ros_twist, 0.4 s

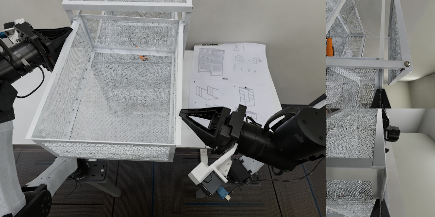R 5 -56 506, 38 92 3, -4 -2 100, 3. L 220 219 510, 81 -58 -5, 4 -3 100, 3. Camera -166 -11 828, 50 -1 -87, 2 -100 2

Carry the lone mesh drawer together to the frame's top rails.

right_twist: {linear: {x: 0.007, y: -0.003, z: -0.001}, angular: {x: 0.00, y: 0.00, z: 0.00}}
right_gripper: {position: 0.000}
left_twist: {linear: {x: 0.014, y: -0.001, z: -0.005}, angular: {x: 0.01, y: 0.02, z: 0.01}}
left_gripper: {position: 0.000}
